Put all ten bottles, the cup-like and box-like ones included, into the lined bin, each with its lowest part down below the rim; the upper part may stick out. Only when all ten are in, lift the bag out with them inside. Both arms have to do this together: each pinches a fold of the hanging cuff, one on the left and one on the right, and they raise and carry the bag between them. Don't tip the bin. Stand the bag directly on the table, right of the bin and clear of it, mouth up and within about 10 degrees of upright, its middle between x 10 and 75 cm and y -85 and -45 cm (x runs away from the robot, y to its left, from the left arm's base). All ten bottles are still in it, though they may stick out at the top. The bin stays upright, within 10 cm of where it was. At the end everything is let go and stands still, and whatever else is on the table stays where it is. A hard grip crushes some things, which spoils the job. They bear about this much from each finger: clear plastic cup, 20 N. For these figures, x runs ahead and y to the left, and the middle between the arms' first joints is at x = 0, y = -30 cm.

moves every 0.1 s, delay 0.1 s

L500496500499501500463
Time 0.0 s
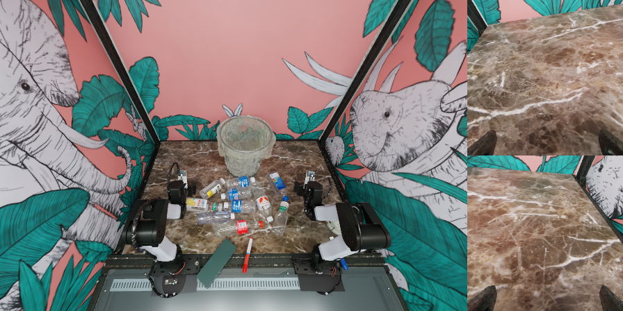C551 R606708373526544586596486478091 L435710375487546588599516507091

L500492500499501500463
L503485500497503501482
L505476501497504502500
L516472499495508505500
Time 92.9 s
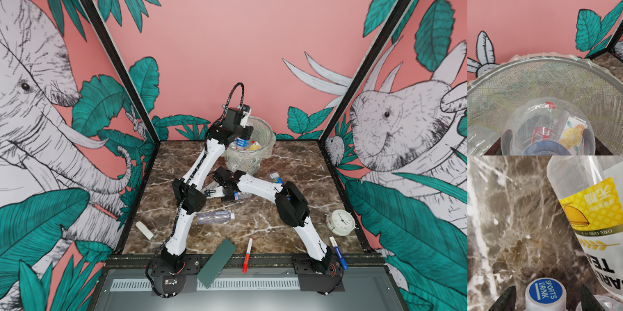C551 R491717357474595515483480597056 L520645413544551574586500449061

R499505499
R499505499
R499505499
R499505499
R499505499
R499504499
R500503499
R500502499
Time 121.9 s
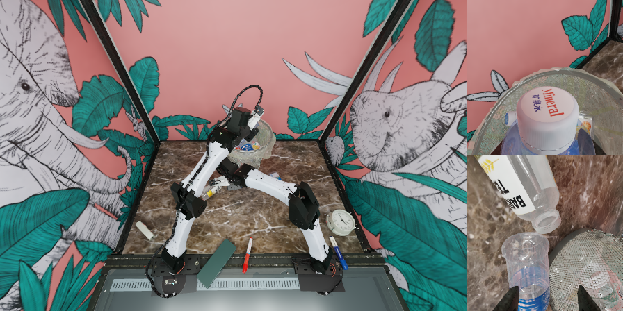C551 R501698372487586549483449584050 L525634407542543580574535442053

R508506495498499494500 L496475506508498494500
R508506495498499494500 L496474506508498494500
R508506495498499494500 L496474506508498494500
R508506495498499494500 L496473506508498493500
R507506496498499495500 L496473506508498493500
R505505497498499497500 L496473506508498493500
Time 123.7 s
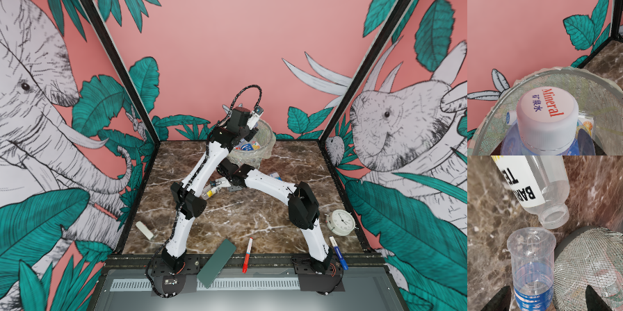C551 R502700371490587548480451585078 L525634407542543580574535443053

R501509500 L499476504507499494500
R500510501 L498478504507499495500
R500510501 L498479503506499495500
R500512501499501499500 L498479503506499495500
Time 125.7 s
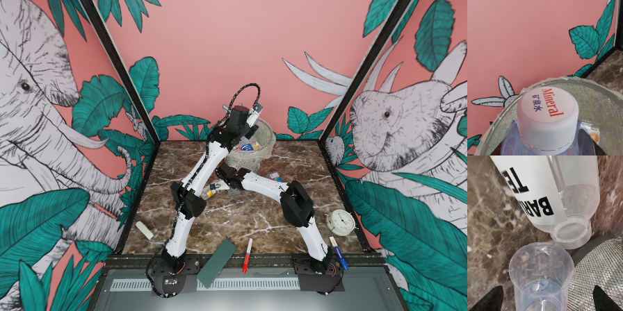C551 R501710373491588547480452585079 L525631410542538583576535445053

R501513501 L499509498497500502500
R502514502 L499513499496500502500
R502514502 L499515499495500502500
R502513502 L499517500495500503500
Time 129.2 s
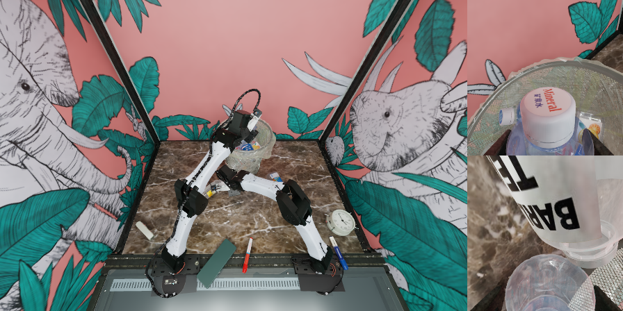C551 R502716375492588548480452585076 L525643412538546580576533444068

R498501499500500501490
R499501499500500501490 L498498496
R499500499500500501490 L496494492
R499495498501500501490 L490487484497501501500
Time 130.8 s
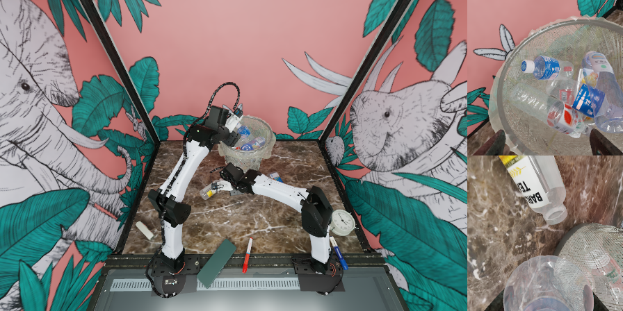C551 R503693363482584552489446584060 L502636397535560572575527440075

R512448483506507512500 L478511473490505504500
R509453487506506510500 L482510477492504504500
R509450489506506511500 L483512476492504504500
R510451490506506511500 L484516474491505504500
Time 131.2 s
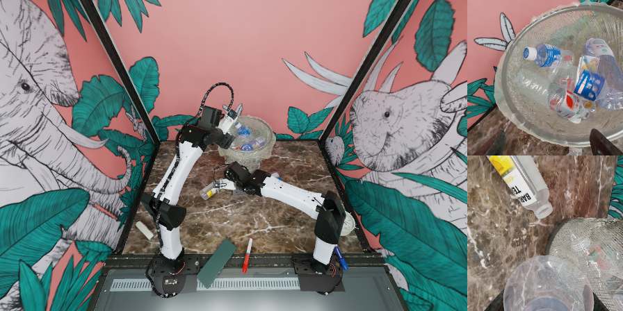C551 R506682360477580555497443582060 L496637393534564569575526439075

R513447489506507513500 L480519473490505504500
R510454491506506511500 L484514477492504503500
R511452493506506512500 L486515477492504504500
R511452495506506511500 L488518476492505504500
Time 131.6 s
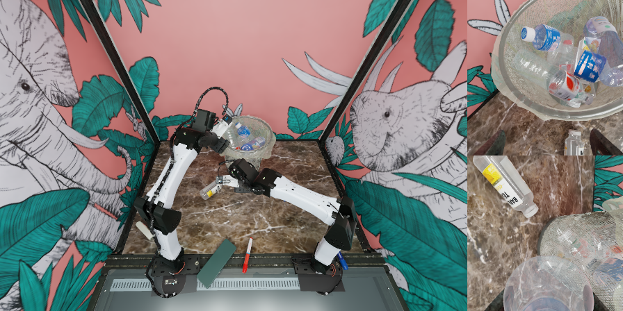C551 R509670357472575560506439579060 L490641388533569565574525437075

R512445496507506513500 L484523474490504505500
R509449498507505512500 L487519477492504504500
R509441501509505514500 L488518477492504504500
R510438504509506514500 L489520476492504504500
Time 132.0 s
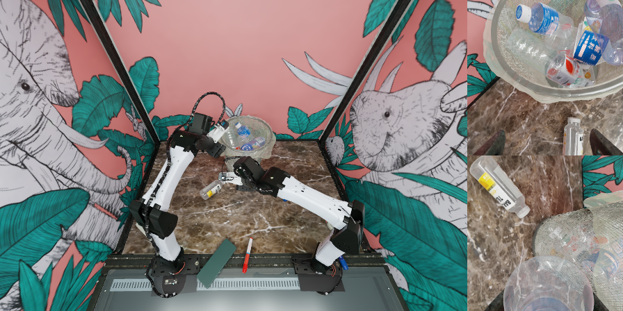C551 R511662356469572562511438578060 L485645385530573561572524435075

R512434505509507515500 L487524474491504504500
R511443504508506514500 L490519478493503503500
R512442506508506514500 L491519478493504503500
R512442509508506514500 L491520478493504504500
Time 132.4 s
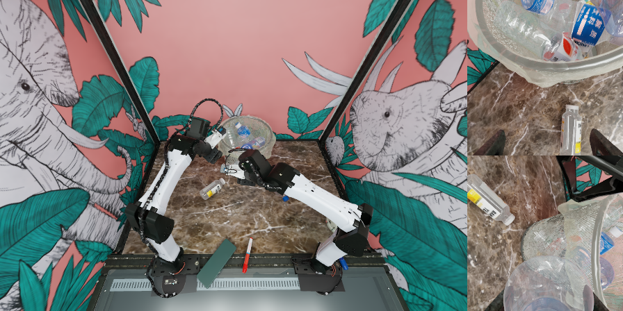C551 R512651358465566566518436574060 L482651381528577557572523434075

R511435512509506516500 L489524476492503504500
R509447508508505514500 L492519480494503503500
R506452511507504513500 L493519481494503504500
R504453516507504514500 L494521481494503504500
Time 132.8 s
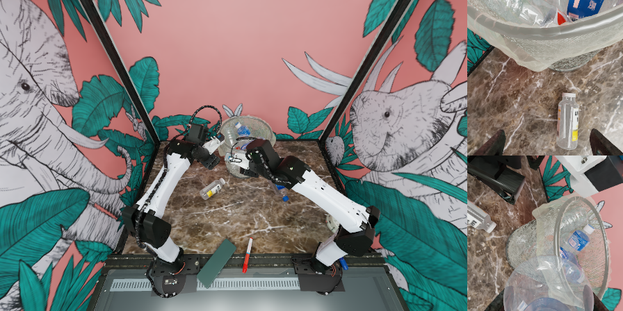C551 R514638362463559572527433569060 L479657376526581552570521432075

R503444523508504517500 L492525479493503505500
R502456519507503514500 L493520482494502504500
R498462521506502513500 L494520483495502505500
R495464526506502514500 L494522483495502506500
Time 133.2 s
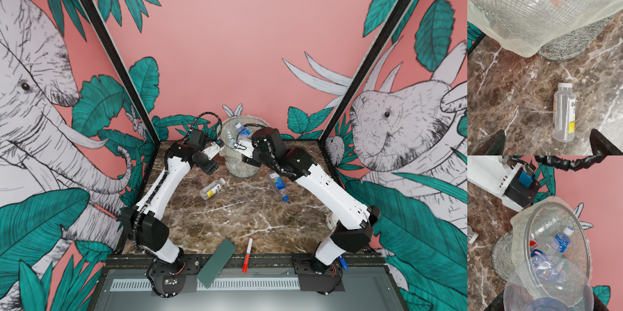C551 R517628369461552576536433564060 L477664372523585548569520431075

R493457533508502517500 L494527480494502507500
R496463524507502515500 L496521483495502506500
R495462526507502516500 L498522484494502506500
R493461529508502517500 L500525484494502506500
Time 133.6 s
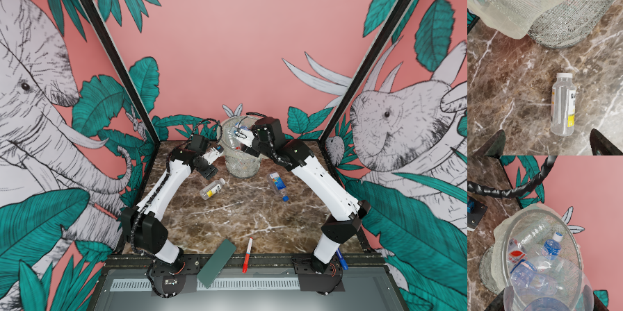C551 R516623379460547579543434561060 L475671370518588544569521430075

R491459535508503518500 L500530482493502507500
R493468540506504519500 L500538483492502508500
R494474541505505520500 L501541486491501508500
R496479527504503517500 L501533489493501507500
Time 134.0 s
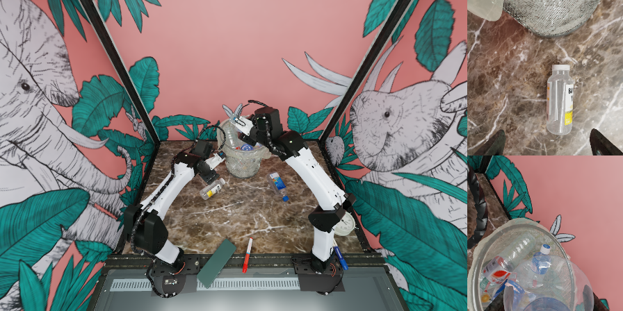C551 R514619390458540581552437558060 L475679367514590541567522429075

R497485522502504516500 L501536493492500506500
R498485518501504516500 L501539495492500506500
R499483518501505517500 L501542494491500506500
R500487514500505515500 L501539493491500506500
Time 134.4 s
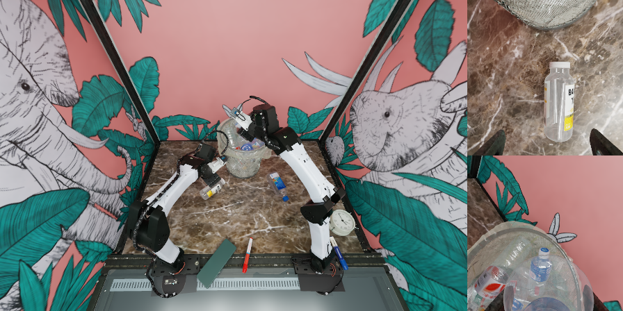C551 R514623399459540582559444558060 L476686368510592538566523428075

R502488511500505513500 L501533493492500505500
R501487507501504512500 L500528493493500504500
R501485504501503511500 L499527492493500504500
R501485504502503510500 L499526490492500504500
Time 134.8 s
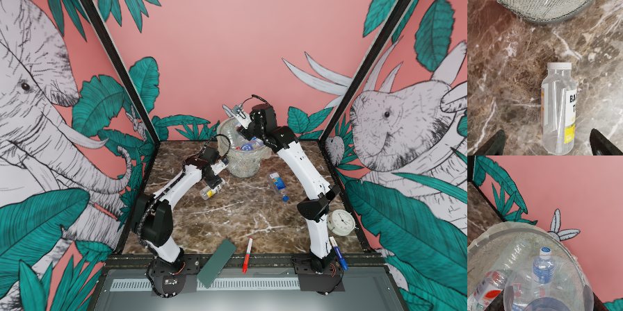C551 R514626403460541582565450557060 L477693369508593537566523428075

R500485503502502509500 L499522489492500504500
R500487504502502508500 L499522488492500504500
R499489504502502507500 L499522488492500503500
R500489504502502507500 L498524488492500504500
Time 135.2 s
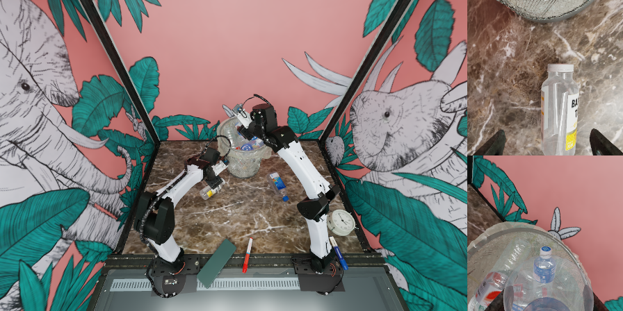C551 R515626403461542582568453557060 L477695370507593536566523428075

R500487503502502507500 L498524487492501504500
R500485502503502507500 L498521486492501504500
R500484502503501507500 L498517486493501503500
R499483501503501506500 L498516486493501503500
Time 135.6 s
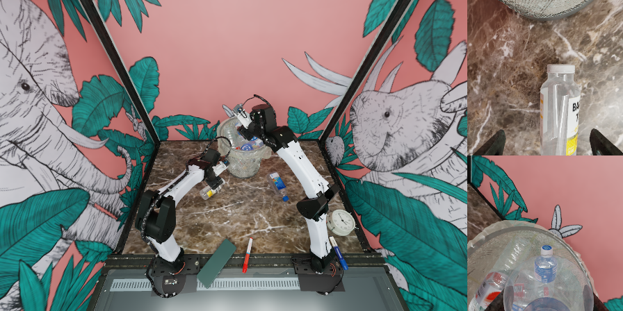C551 R515628404461543582569455557060 L477697370506593536566523428075

R499483501504501506500 L498516486492501503500
R499483500504501506500 L498515485492501503500
R500483499504501506500 L498515485492501503500
R500482499504501506500 L498515485492501503500
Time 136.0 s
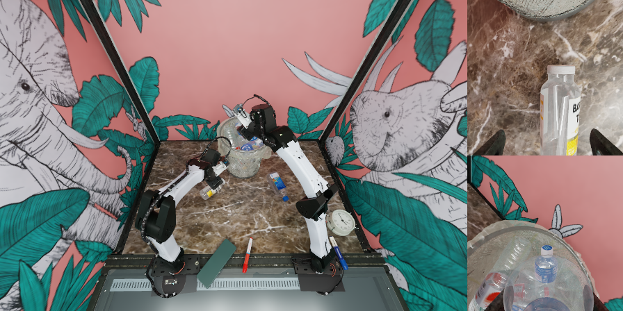C551 R515629405461543581569455557060 L477697370506593536566523428075

R500479499504501507500 L498515485492501503500
R500478499505501507500 L498515485492501503500
R500478499505501507500 L497514486493501503500
R500478499505501506500 L497511488494500503500
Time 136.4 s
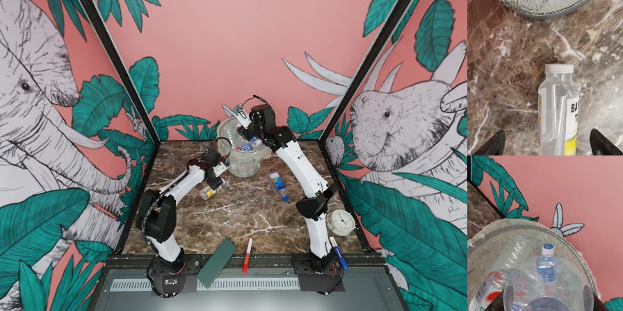C551 R515629405461544581569455557060 L477699369506594534565522428075

R500478499505501507500 L498506492496500502500
R500478499505501507500 L499503495
R500478499505501507500 L499502496
R500478499505501506500 L498502496
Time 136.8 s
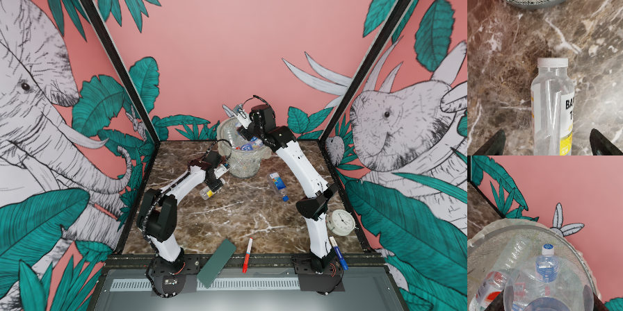C551 R515629405461544581569455557060 L477701368505595531565521427075

R500478499505501506500 L498502496
R500479498505500506500 L498502497
R500478498505500506500 L498502497
R500479498505500506500 L498502497
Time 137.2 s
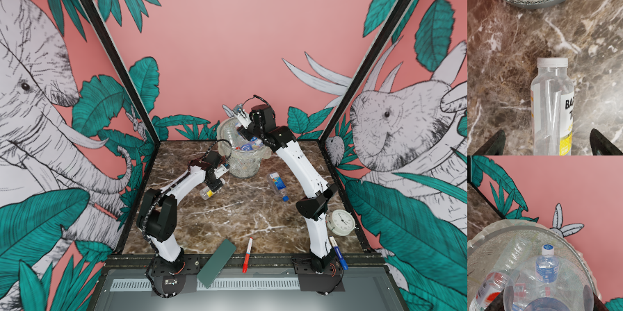C551 R515629405461543581569456557060 L477701368505595531565521427075

R501478498505500506500 L498502497
R501478498505500505500 L498502497
R501478497504500505500 L498501497
R501478497504500505500 L499501498
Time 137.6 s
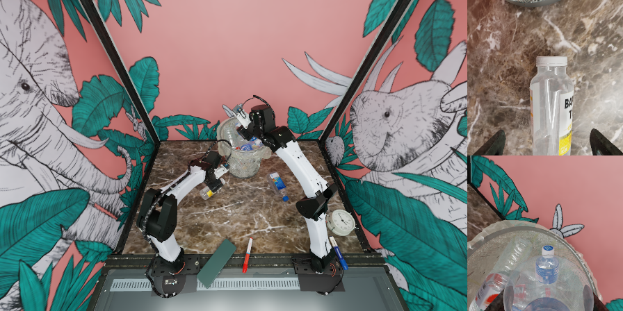C551 R514629405461543581570456557060 L477701367504595530565521427075

R501478497504500505500
R501483497503500504500
R501486498503501504500
R501486498503501504500
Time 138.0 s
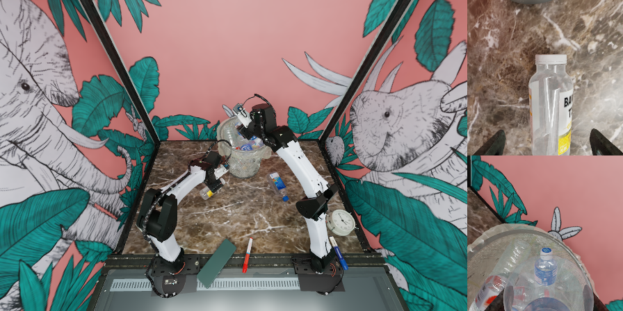C551 R515627405460542582570456556060 L476701367504595530565520427075

R501486501504500504500 L500502500500500500508
R501484504505500505500 L501505501500500500508
R500482505505500505500 L501506502
R500481507506500506500 L501508502
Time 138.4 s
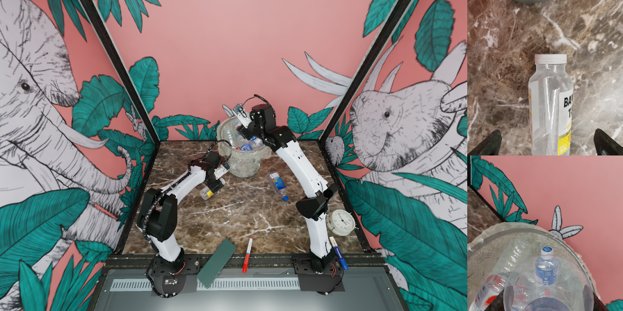C551 R515628406461542582570456556060 L476702367504596529565520427082

R498482508507500506500 L502508504
R498485508506499505500 L502506505
R497487509506499505500 L503506506
R497487510506499505500 L503506506
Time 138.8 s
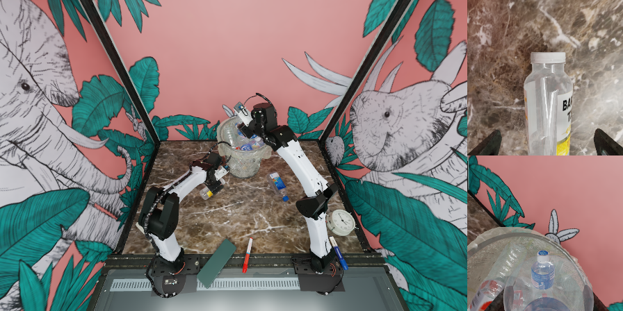C551 R515626407460539583571456555060 L476704367503596528565519426082

R497488510506499504500 L503506506
R497488511507499504500 L502507506
R497487511507499504500 L502507506
R497484510508499504500 L502506505
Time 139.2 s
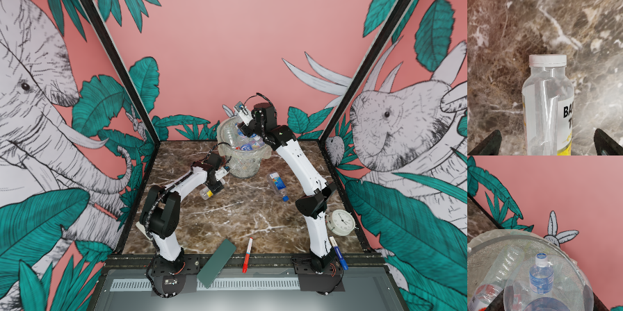C551 R515627410459537583572457555060 L477707367503596528565519426082

R497486510507499504500 L502507505
R497487511507498504500 L502507505
R497486509507498504500 L502506506
R498483509508499504500 L502507506
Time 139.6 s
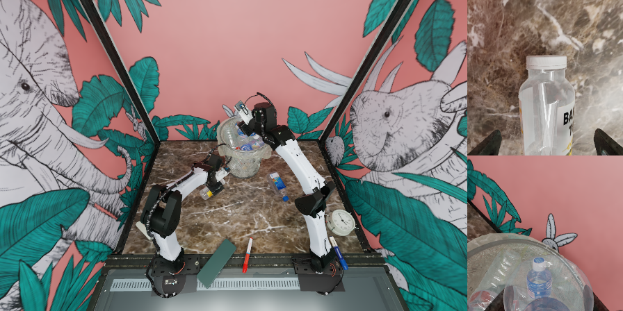C551 R515628413458535584572457554060 L477709367503596528565519426082

R498482509509499504500 L502507506502500498500
R497484509508499504500 L501507505
R497487510508498503500 L501507505
R497489511507498503500 L502507506
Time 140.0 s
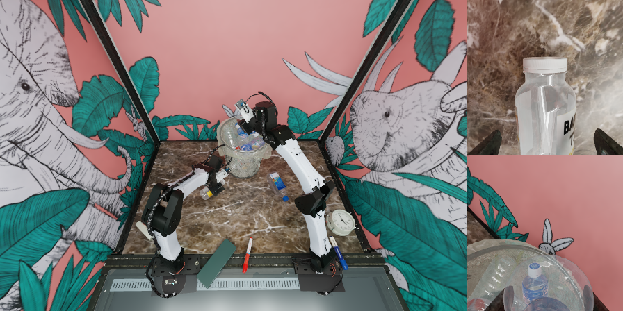C551 R515626415457531585573457553060 L477712368503596528565519426082

R498489510507498503500 L502506506
R498490509506499502500 L502507505
R497490507506499502500 L502508505
R497489506506499502500 L502507505
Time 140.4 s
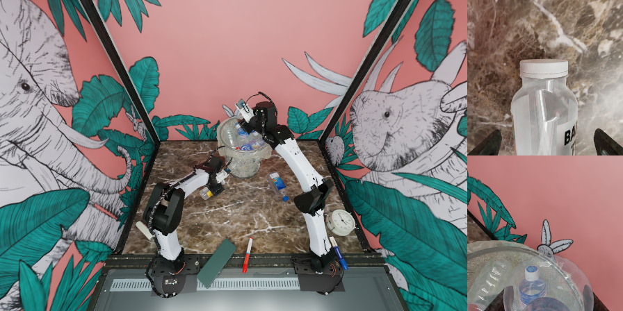C551 R515628417457531585573456553060 L477714368503596528565519426082

R497489506506499503500 L502507505
R498489507506499503500 L502507506
R498491507505499502500 L502506505
R498495508504499502500 L502507505
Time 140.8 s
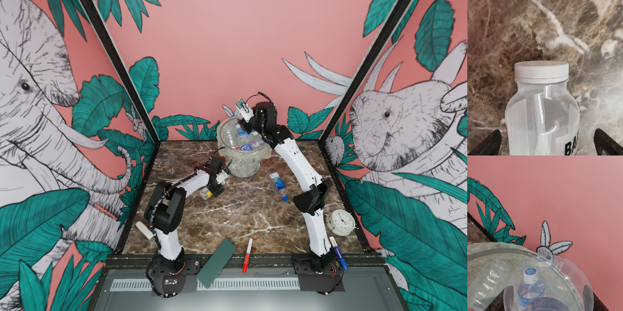C551 R515628419457529585573456552060 L477716368503596528565519426082

R498496508504499502500 L502508505
R498492506505499502500 L502507505
R499489506506499502500 L502504505
R498491507506499502500 L502501505
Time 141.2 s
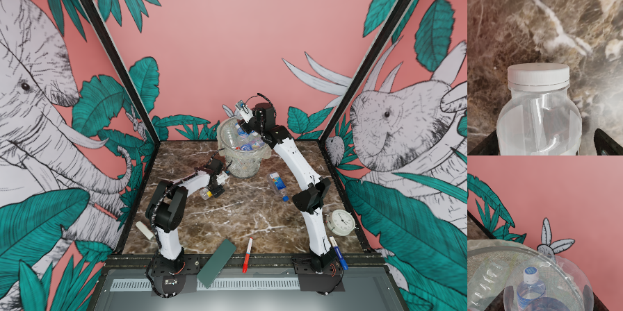C551 R515630420457530585573456553060 L477718369503596528565519426082

R498493507505500502500 L502500505
R497497508504500501500 L502500504
R497499509503500501500 L501500504
R498496508504499501500 L501500503
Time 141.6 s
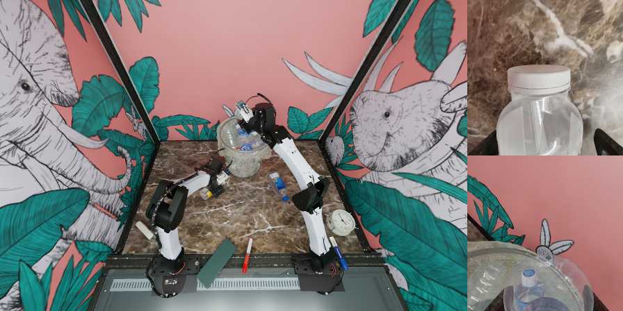C551 R515632422457530585573456553060 L477718369503596528565520426082

R500492507505499502500 L501500503
R501488505505499502500 L501500503
R500488504505500502500 L501500503
R498491504505499502500 L501500503
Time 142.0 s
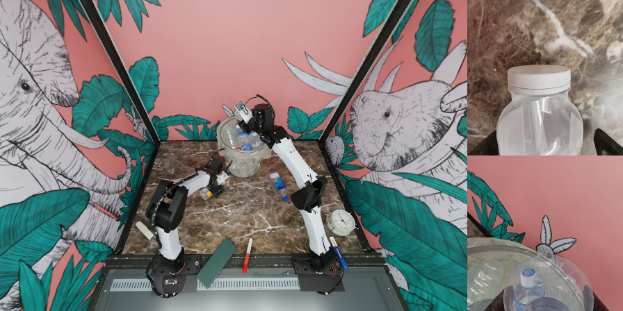C551 R515634424457531585573456553060 L477718369503596528565520426082

R498493504504500501500 L501500503
R497495504504500501500 L501500503
R498497504503500501500 L501500503
R498499504502500501500 L500499502
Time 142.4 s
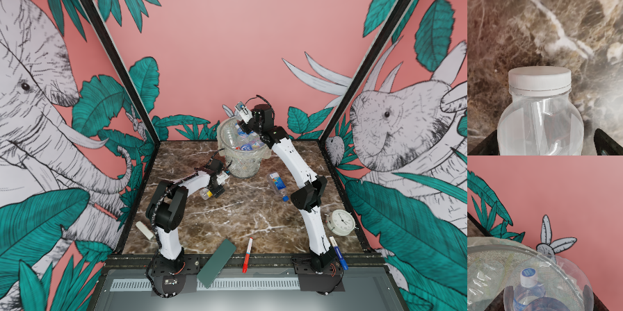C551 R515635424457531585573456553060 L478719369504596529565520427082

R498499504 L500499502
R498501504502500500500
R499503505
R499502505501500500500
